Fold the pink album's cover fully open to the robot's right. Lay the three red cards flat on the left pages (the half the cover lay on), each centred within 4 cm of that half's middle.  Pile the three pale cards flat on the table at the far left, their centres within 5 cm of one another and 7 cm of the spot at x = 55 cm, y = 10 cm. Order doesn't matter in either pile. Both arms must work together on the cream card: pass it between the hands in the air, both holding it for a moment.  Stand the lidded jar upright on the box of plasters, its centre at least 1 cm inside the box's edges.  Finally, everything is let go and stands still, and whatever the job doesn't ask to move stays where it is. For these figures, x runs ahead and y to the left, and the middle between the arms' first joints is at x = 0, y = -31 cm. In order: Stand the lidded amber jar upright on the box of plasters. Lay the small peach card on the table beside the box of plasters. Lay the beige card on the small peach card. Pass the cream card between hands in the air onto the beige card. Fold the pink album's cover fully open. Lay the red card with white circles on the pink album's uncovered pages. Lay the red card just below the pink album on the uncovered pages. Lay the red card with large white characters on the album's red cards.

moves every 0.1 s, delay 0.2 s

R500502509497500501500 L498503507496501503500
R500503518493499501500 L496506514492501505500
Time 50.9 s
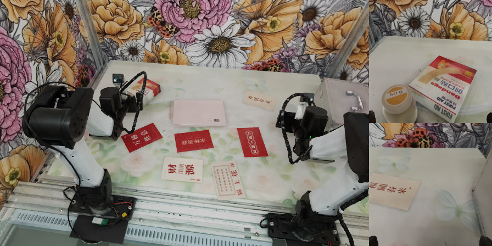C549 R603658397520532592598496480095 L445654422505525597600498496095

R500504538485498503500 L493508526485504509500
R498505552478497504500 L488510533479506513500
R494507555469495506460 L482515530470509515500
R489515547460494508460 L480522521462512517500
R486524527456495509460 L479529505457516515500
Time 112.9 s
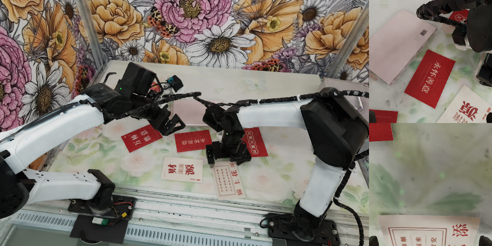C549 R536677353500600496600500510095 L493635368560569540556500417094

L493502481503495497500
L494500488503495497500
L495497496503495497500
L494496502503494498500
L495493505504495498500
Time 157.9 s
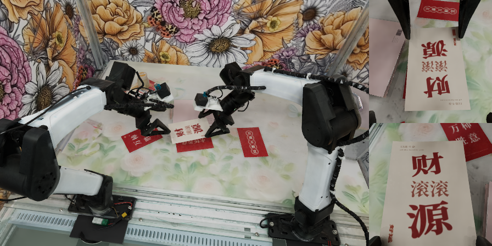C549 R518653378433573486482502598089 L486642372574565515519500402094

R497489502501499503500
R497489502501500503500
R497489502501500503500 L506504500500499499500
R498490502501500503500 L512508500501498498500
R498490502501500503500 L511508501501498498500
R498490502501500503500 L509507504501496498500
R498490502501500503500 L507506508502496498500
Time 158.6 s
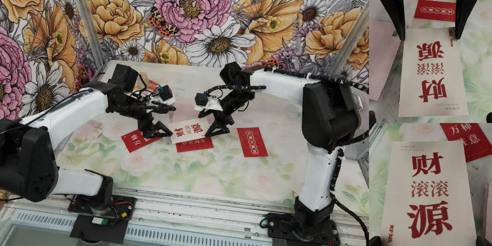C549 R518653378433573486481502598089 L489645370575565513518499402094

R498490502501500503500 L507507506502496498500
R498490502501500503500 L506507505502497499500
R498491502501500503500 L505505506502497499500
R498493501 L504504506502497499500
R499494500 L503506506502497499500
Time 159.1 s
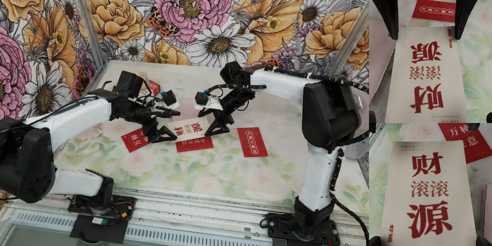C549 R517652378432572486481501598089 L491648370576563515520499402094

R499495500 L502507505
R499495500 L502505505
R499495501 L501502505
R499495500 L501500505
R499495500 L500501504
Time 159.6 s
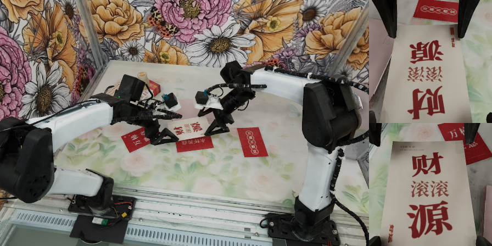C549 R517652378431571486481502598089 L492650371576562516521500402094

R499495501 L500501504
R499495500 L500501504
R499495501 L500501503
R499495500 L500501503
R499495501 L500501503
R499495500 L499501503
R499495501 L499501503
R499495501 L500501503
R499495501 L500501503
R499495500 L500501503
R499495501 L500501502
R499495500 L500502502
R499495501 L499502502
R500496500 L499502501
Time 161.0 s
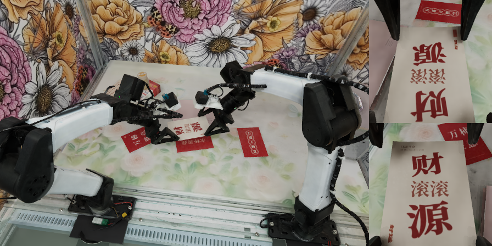C549 R517652378431571486481501598089 L492650371576562518522501402094

R499495500 L499502501
R500496500 L499502501
R500496500 L499502501
R500496500 L499502501
R500496500 L500501501
R500496500 L500501501
R500496500
R500496500 L500505502498500501500
R500496500 L500509501496500502500
R499496500 L500511501495500502500
R500497500 L500508501497500502500
L500507501497500501500
L500508501497500502500
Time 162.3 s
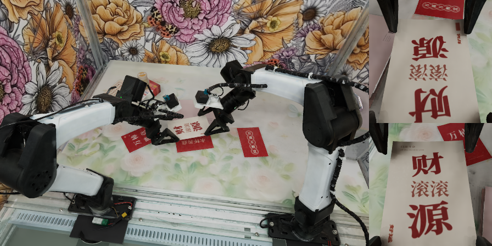C549 R517651378431571486481501598089 L492653372575564516522498403094

L500510501496500502500
L500509500496500502500
L500505501
L500502501
hold
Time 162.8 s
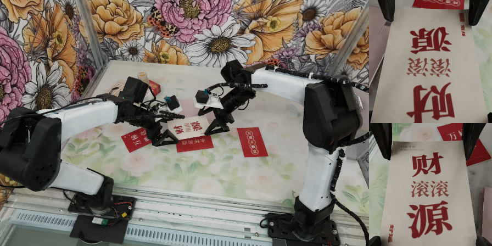C549 R517651378431571486481501598089 L492656372574566513523494403094

hold
hold
hold
hold
L500498500500500500489
L500498500500500500489
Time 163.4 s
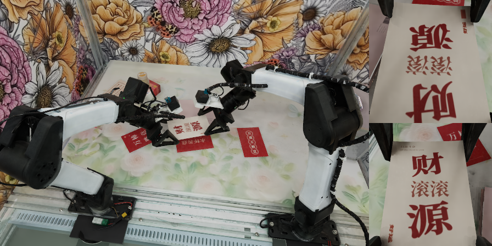C549 R517650378431571486481501598089 L492656372574567513523494403094

L500498500501500500494
L500498500501500500495
L500498501501500500495
L500498501501500500495
L500498501501500500505
L500498501
L500498501
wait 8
R500500500500500500514
R500500500500500500507
R507495502500500500505
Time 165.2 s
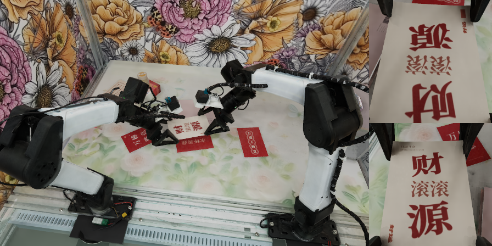C549 R517650378431571487481500598090 L492656372573567513523494403089

R515490505
R530485510499503497500 L491500498
R542481512499506495500 L482500497
R547493514496516490500 L470495508499498500500
R547506514494524484500 L463492516498496499500
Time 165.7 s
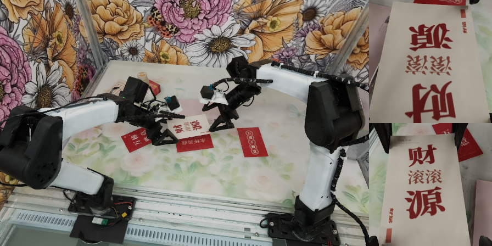C549 R524646383430571490486500599095 L490656373573567516524496403089

R542519516493531482460 L463485533498492499500
R540529518491536481460 L466483544497490499500
R538533522493540482460 L468484550497488499500
R538530528496543484460 L466486553496487498500
R538525530499545487461 L463490553496486498500
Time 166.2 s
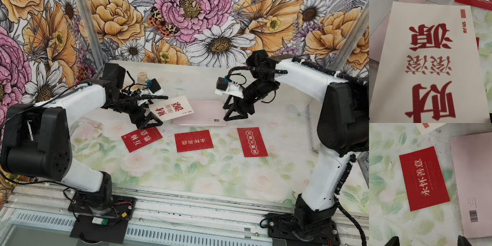C549 R539648387443582506521507598047 L474648391567567530541500409089

R537520532502546489480 L460492554496485498500
R537518533504547492500 L456495552496484498500
R537516532506548494500 L453497552496483499500
R537515531507547496500 L448502551496482499500
R537513531509547498500 L445507550496482499500
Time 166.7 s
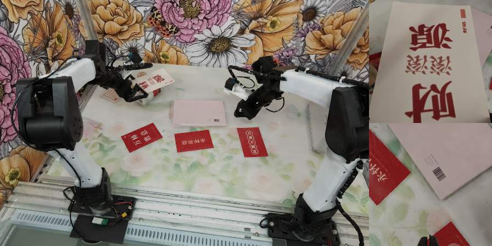C549 R551656394463588529567504574005 L456640416559566546560502420089

R535513529511544500500 L441515547495482499500
R534514527512541501500 L439520546496482499500
R527518523511532500500 L438529543497482499500
R521522521510524500500 L438536541498483499500
R514521517509516499500 L445549535499485499500
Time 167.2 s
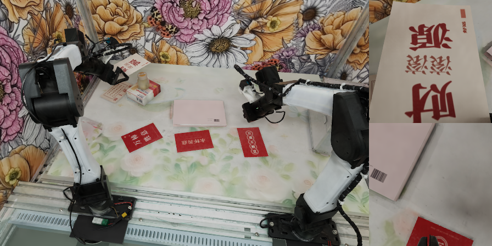C549 R561664399481586547594501535005 L432642436547567558577501437089

R511521513506510499500 L452559530499487499500
R509517511504507498500 L470566518500492499500
R507513509503505497500 L484569509500495499500
R507511507503504497500 L495565500
R507511505502504497500 L499557498
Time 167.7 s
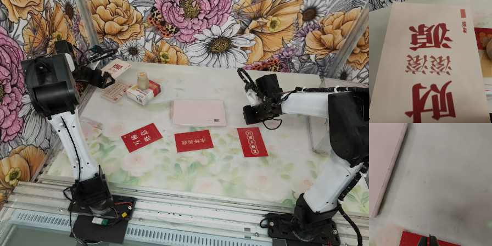C549 R562667401484583553597502526005 L416661445538567564586500449089

R507512504501504497500 L499543498
R507511504501504497500 L499534498
R507511504500504496500 L499525498
R507512504500504496500 L499521497
R507512503500503496500 L500520496
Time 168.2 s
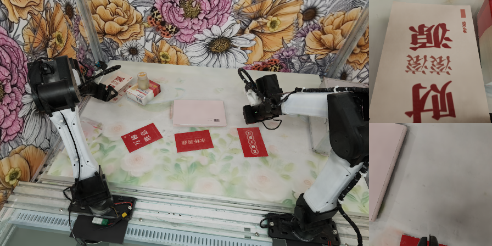C549 R562667402484582554597502525005 L416673445537566565586502450089

R507512503500503496500 L500520495497500498500
R507512503500503497500 L501521494496500498500
R506512503500503496500 L501522493496500498500
R506512503500503496500 L501522493496500498500
R506512503500503496500 L501521493496500498500
R507512503500503496500 L501521493496500498500
R506512503500503496500 L501522493496500498500
R505510503500503497500 L501522493496500498500
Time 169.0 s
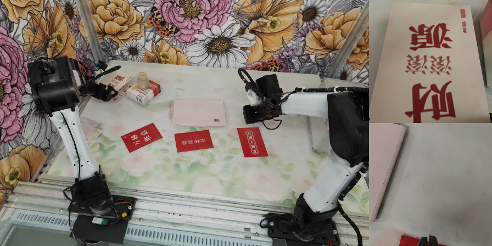C549 R563668402485582555597501525005 L416673446536565566586503450089

R505508502501502498500 L501521493496500498500
R504508502501502498500 L501521493496499498500
R504508502 L501522493496500498500
R504507502 L501522493496500498500
R504507502 L501522493495500498500
